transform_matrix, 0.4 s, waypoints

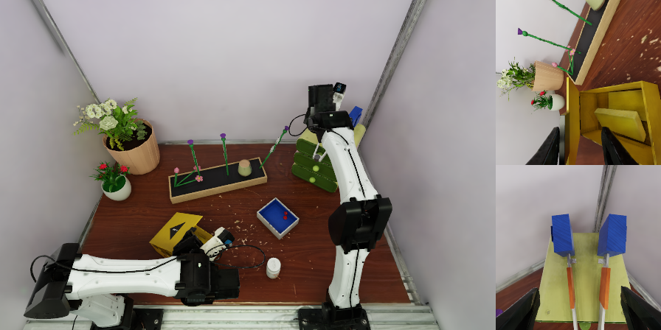R 536 -331 323, 70 -44 -57, -54 -84 -1, 84. L 177 98 196, 86 22 -47, -33 -47 -82, 43. Camera -113 -69 877, 64 2 -77, 0 -100 -2
right matrix: 0.475 -0.537 0.697 0.536 -0.313 -0.843 -0.437 -0.331 0.823 -0.010 -0.568 0.323; gripper: 0.084
left matrix: 0.395 -0.328 0.858 0.177 -0.858 -0.467 0.216 0.098 0.330 -0.822 -0.465 0.196; gripper: 0.043

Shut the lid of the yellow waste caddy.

right matrix: 0.493 -0.560 0.666 0.510 -0.317 -0.829 -0.462 -0.322 0.810 0.017 -0.586 0.329
left matrix: 0.421 -0.267 0.867 0.167 -0.859 -0.424 0.286 0.079 0.291 -0.865 -0.408 0.144
